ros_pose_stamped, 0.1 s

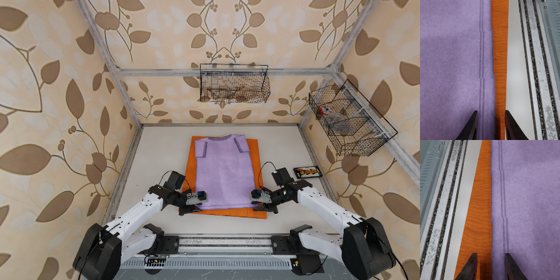R 145 -139 98, -8 71 -70, 100 4 -7, 29. L 139 117 100, -3 -70 -71, -100 -2 7, 29. Camera -124 60 913, 63 1 -78, 1 -100 -1
right_pose: {position: {x: 0.1448, y: -0.1386, z: 0.0976}, orientation: {x: -0.650, y: -0.656, z: -0.240, w: 0.300}}
right_gripper: {position: 0.0288}
left_pose: {position: {x: 0.1388, y: 0.1168, z: 0.1002}, orientation: {x: 0.670, y: -0.639, z: 0.247, w: 0.286}}
left_gripper: {position: 0.0287}

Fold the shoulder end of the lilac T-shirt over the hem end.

right_pose: {position: {x: 0.1502, y: -0.1381, z: 0.0964}, orientation: {x: -0.651, y: -0.656, z: -0.245, w: 0.291}}
right_gripper: {position: 0.0247}
left_pose: {position: {x: 0.1390, y: 0.1168, z: 0.0953}, orientation: {x: 0.666, y: -0.642, z: 0.250, w: 0.286}}
left_gripper: {position: 0.0246}
